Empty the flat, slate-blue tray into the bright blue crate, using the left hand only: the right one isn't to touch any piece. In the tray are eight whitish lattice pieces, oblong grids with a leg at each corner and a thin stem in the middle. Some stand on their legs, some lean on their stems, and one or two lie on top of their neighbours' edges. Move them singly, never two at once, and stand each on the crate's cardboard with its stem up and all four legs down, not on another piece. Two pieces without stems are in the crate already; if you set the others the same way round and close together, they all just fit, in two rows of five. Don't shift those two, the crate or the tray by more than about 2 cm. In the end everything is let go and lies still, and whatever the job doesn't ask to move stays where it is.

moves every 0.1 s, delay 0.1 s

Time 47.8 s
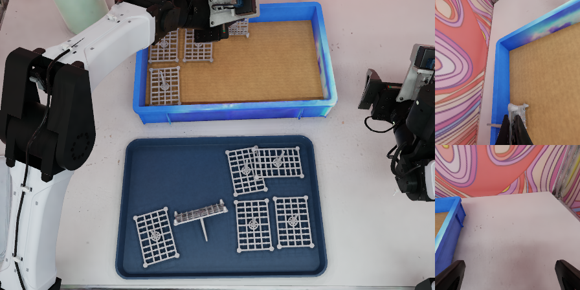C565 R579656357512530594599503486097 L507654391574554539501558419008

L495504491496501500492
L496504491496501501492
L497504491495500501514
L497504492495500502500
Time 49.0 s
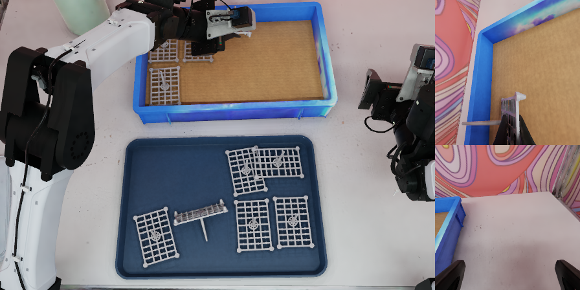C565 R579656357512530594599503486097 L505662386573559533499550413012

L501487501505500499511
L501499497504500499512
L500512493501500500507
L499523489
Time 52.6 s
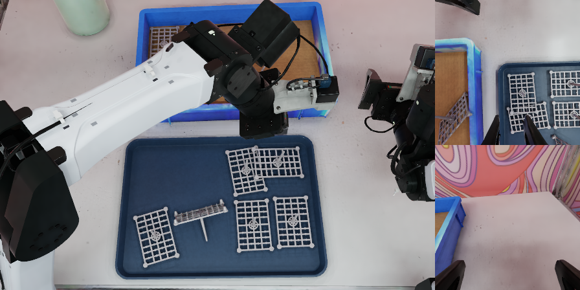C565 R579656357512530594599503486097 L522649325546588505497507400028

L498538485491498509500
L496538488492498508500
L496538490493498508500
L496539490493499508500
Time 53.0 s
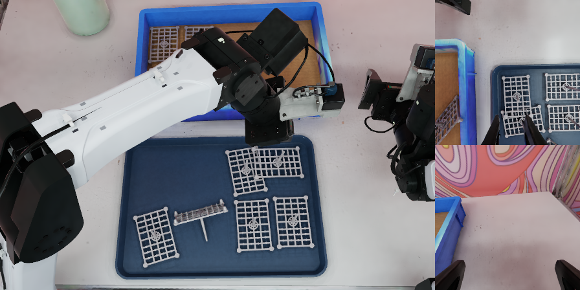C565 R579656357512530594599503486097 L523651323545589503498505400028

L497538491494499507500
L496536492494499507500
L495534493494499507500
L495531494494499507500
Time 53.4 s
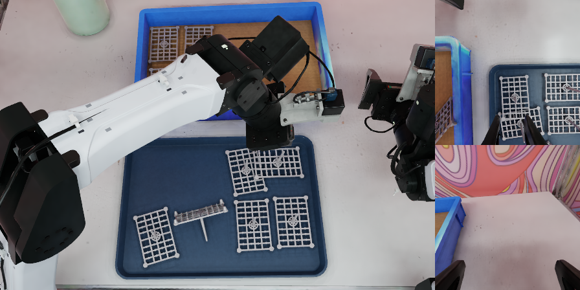C565 R579656357512530594599503486097 L524654322544590503498504400028

L495531494494499506500
L495531493494499507500
L495531493494500507500
L495527493495500506500
L495518494496500504500
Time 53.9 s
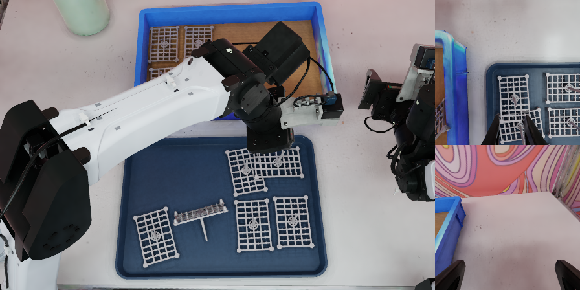C565 R579656357512530594599503486097 L524657322543590502499502400028

L497505497
hold
L500497500
L500497500
L500497500
L500497500
L501497501
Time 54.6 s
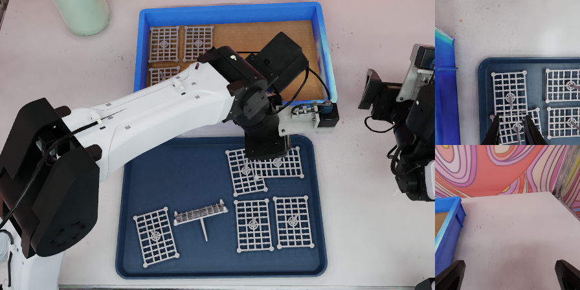C565 R579656357512530594599503486097 L522662320539592499499499400028

L501497501
L501497501
L502497501
L502497501
L501497501
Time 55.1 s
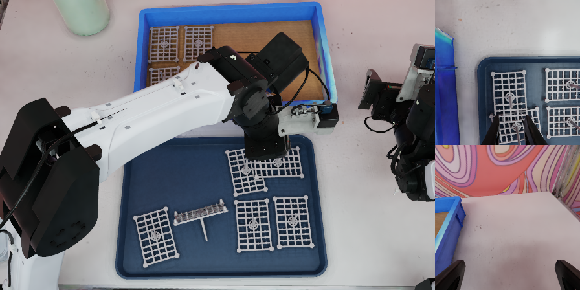C565 R579656357512530594599503486097 L522662320539592498499499400028

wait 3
L505506500502500500500
L509514500503501501500
L510520500503501501500
L508526500503500502500
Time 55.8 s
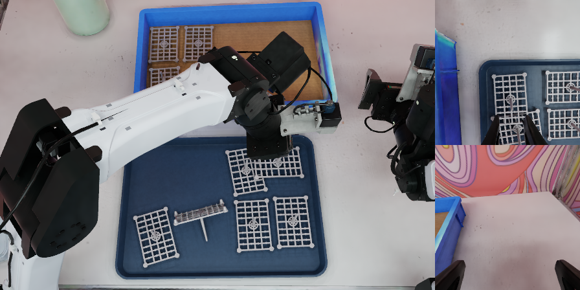C565 R579656357512530594599503486097 L524662320540592499498500400028

L504527501502499502500
L500526501501499503500
L499521501501499502492
L499517501501499502492
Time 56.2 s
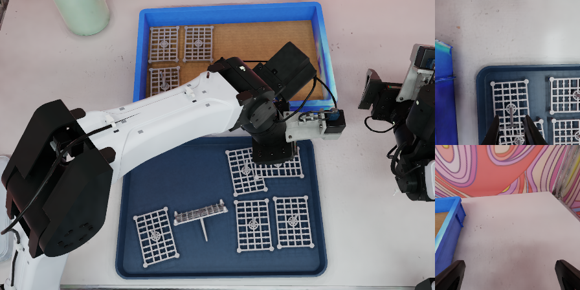C565 R579656357512530594599503486097 L526666320540592501497502400027

L498515500
L498513499
L497513498500500503500
L497514498499500503500
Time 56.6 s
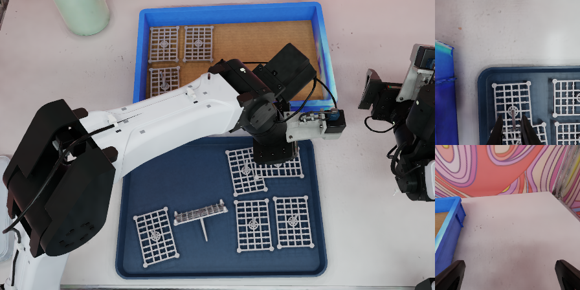C565 R579656357512530594599503486097 L526666321541591502498503400021

L497512498499500503479
L498509499499500502479
L498504499500500501493
L499503499
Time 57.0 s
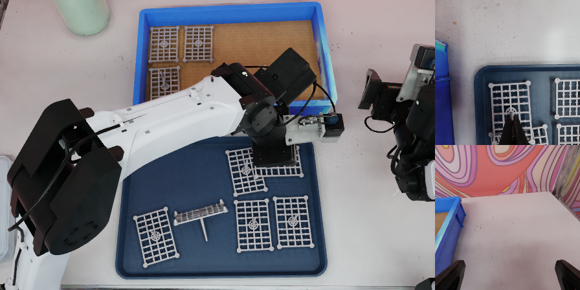C565 R579656357512530594599503486097 L526669320539592501498502400004

L499503499
L499503499
L498492500
L498481500500499501497
L496468502500492500497
L494455504500484499497
L493445509500478497497
L492435513502474494497
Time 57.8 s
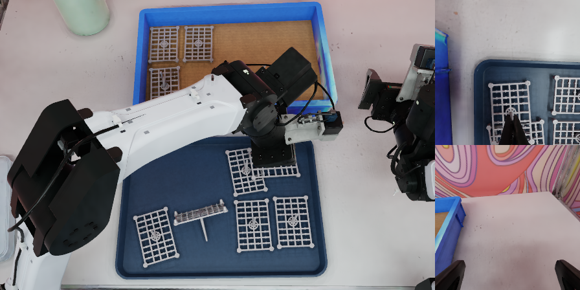C565 R579656357512530594599503486097 L524668320536593502503501400003

L490432517503472493497
L486436519503471492497
L482446522503471493497
L478453525503470494497
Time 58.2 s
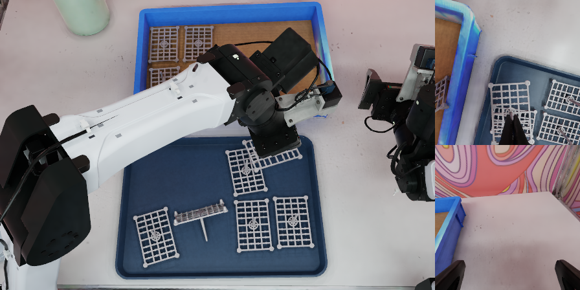C565 R579656357512530594599503486097 L522657323536593511526501404003

L475459528503469494497
L475461528504469494497
L475463528504470493497
L475466527505470493497
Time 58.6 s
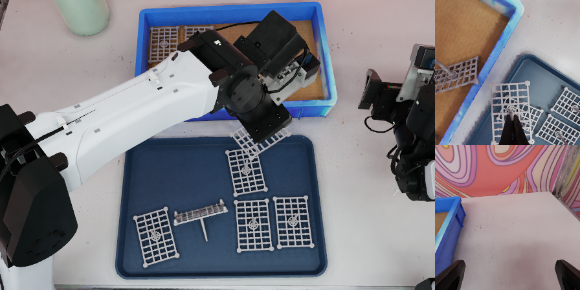C565 R579656357512530594599503486097 L516652331532592522555501417003

L474471528505470493497
L473475528506470494497
L473477529506470494497
L473478529507470494497
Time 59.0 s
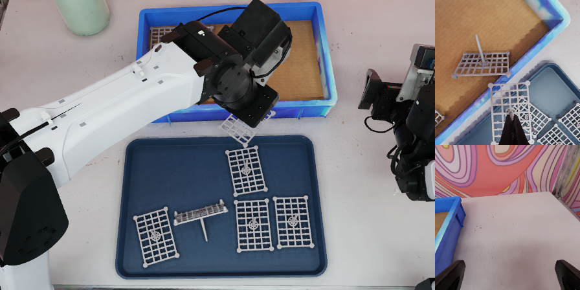C565 R579656357512530594599503486097 L509651338525592531576501435003

L473478531507470494497
L472479531507469494497
L470481533508469495497
L469483534508469495497
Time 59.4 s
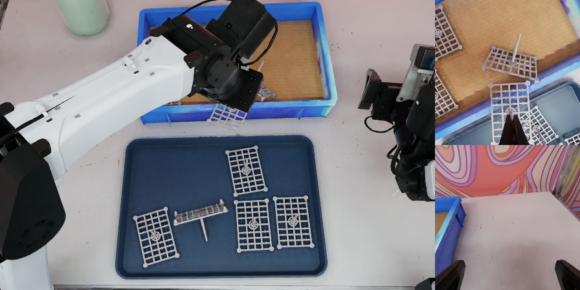C565 R579656357512530594599503486097 L502651345517591539591501458003

L470486534507471496497
L472489533506474497497
L479490528506480498497
L482489524505485498497
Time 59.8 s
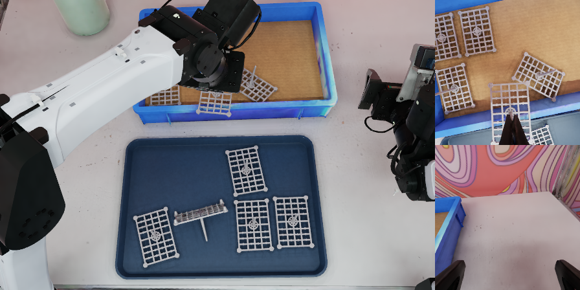C565 R579656357512530594599503486097 L494651353508589545598500481003

L484487521505488498497
L485485521505490498497
L486485520505492498497
L490486516505494499497
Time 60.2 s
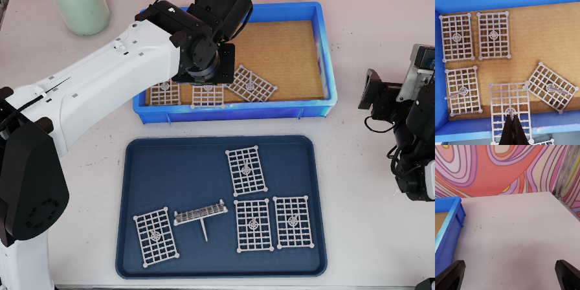C565 R579656357512530594599503486097 L489652358503589546600500493003

L492486515505496499497
L493487515505497499497
L491487516504497498497
L490488517504497499497
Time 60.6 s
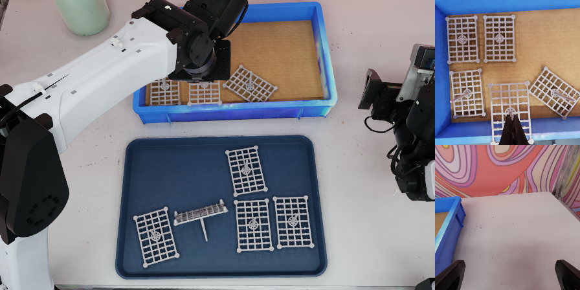C565 R579656357512530594599503486097 L488653359502588547600500496003

L491488515504498499497
L495487513504499499497
L498487511504500499497
L498487510504500499497
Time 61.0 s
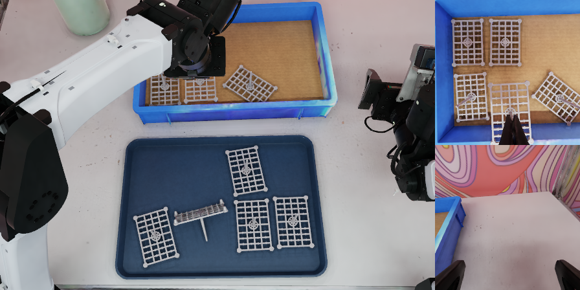C565 R579656357512530594599503486097 L486653361501588547600500498003

L498487509504500499497
L498487509503500499497
L498487508503500499497
L499489506
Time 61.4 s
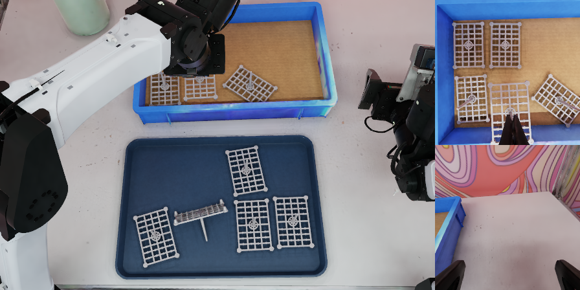C565 R579656357512530594599503486097 L485652362501588548600500498003

L499496501
hold
hold
hold
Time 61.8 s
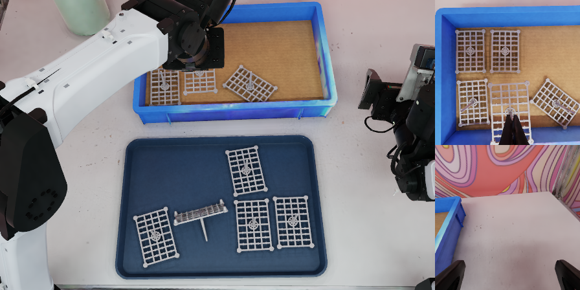C565 R579656357512530594599503486097 L485650364502587550600499498003

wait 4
L498508500
L497516501500500501497
L497523501
L497524502500499502497
L498521504
L499515505
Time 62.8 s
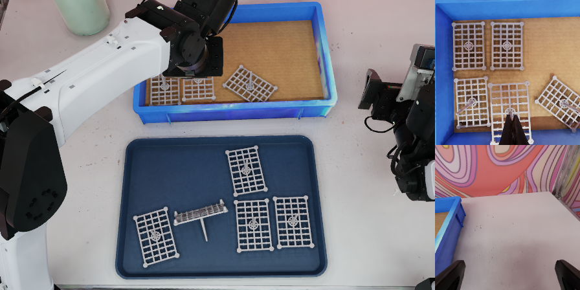C565 R579656357512530594599503486097 L484655363501587549600500498003

L499517504
L499519503
L499520502
L498521501
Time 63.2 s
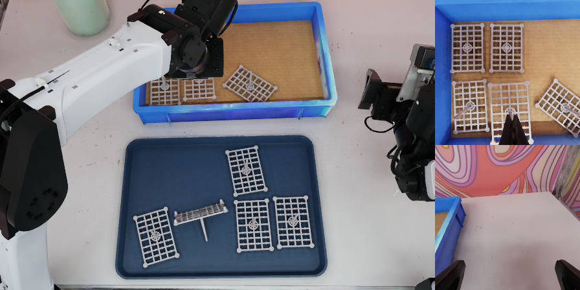C565 R579656357512530594599503486097 L485656364501586551600500498003

L498520501
L498520502
L499518502
L499515502
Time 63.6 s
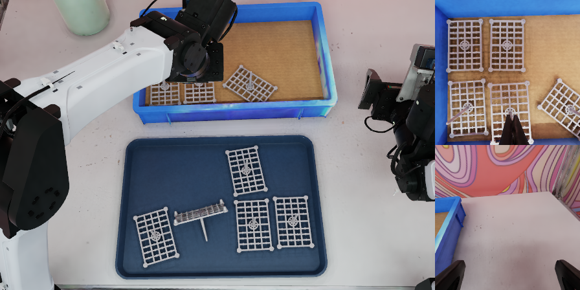C565 R579656357512530594599503486097 L485659364501586550600500498003

L498513502
L498511501
L498511501
L498512500
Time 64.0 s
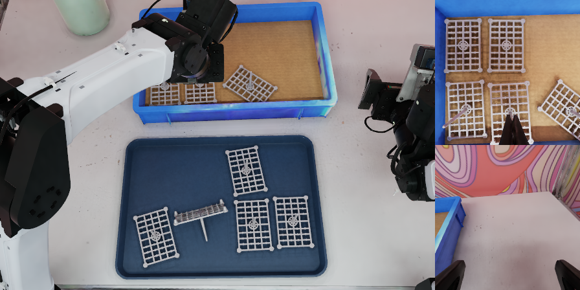C565 R579656357512530594599503486097 L485660364501586551600500498003

L498511500
L498507500
L499502501
hold
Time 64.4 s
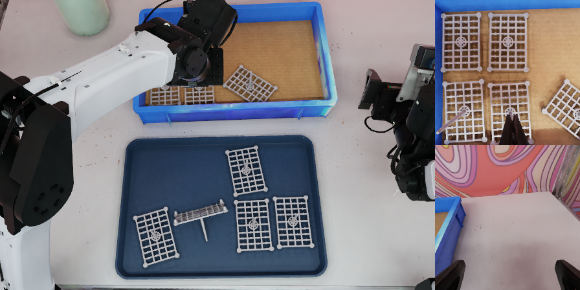C565 R579656357512530594599503486097 L484663364500587550600501499003

hold
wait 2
L500500499500500500526
L500500499500500500526
L500500499500500500519
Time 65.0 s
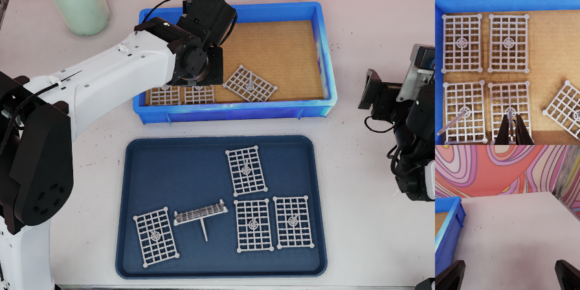C565 R579656357512530594599503486097 L484663365500587550600501499019

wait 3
L502491494
L504483489
L509478477502506500500
L514474465504511500500
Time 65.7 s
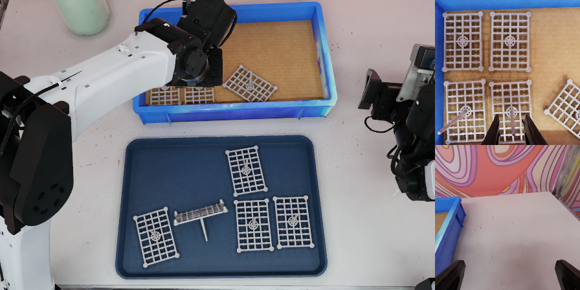C565 R579656357512530594599503486097 L484663364499587550600502499028

L515472469505511498500
L519472472509515496500
L521477474511518495500
L522485468511522496500
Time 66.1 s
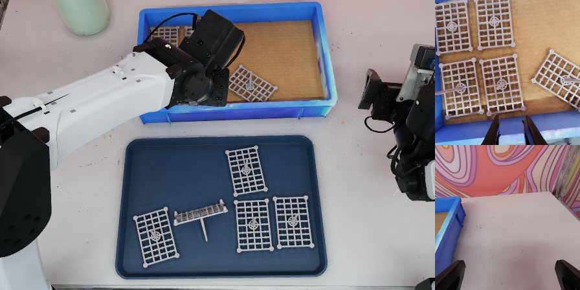C565 R579656357512530594599503486097 L487660353503586550599503488028

L528484468511524494500
L533483471512526492500
L533483472512526490500
L533485470512526489500
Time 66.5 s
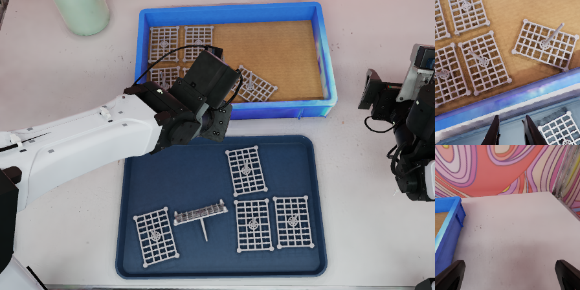C565 R579656357512530594599503486097 L490663339515583554594505466028

L535485469512527489500
L535485469511525489500
L535483473510522489500
L530482480508518489500
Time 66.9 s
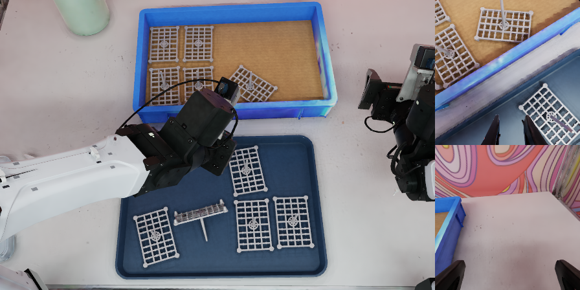C565 R579656357512530594599503486097 L496665328531579553584504445028

L526482484507513490500
L523483486506510491500
L521484486505508492500
L519484488504507492500
